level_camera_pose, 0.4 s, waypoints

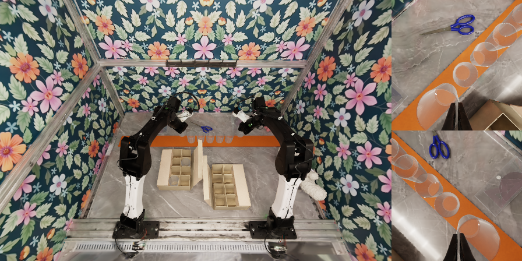R 257 738 608, -34 87 35, 73 2 68, 4. L -69 736 608, 35 88 33, 71 -1 -71, 4. Camera 883, 0 78 63, 100 0 0
R564684402466587535573502568004 L483684402535588533571499429004

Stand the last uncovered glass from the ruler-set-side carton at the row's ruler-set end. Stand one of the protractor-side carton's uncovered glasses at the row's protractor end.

R564690405466586538574499568000 L483689405536586537571501429000
